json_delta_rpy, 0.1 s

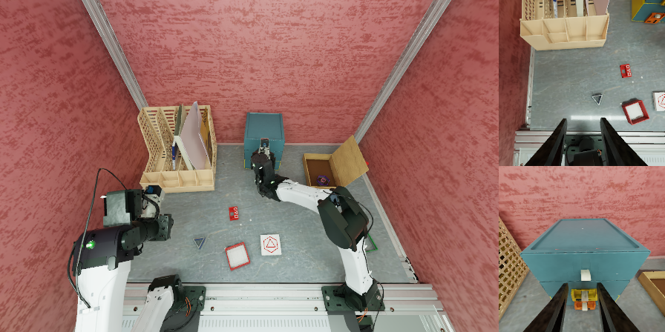R 527 -8 187, 98 -6 -18, -6 -100 0, 39. L 177 321 235, 51 0 -86, 1 -100 0, 49. Camera -47 59 799, 63 -1 -78, 0 -100 1

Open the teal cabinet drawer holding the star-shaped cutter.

{"right": {"position": {"x": 1.8, "y": -0.8, "z": -0.4}, "grip": 0.40}}
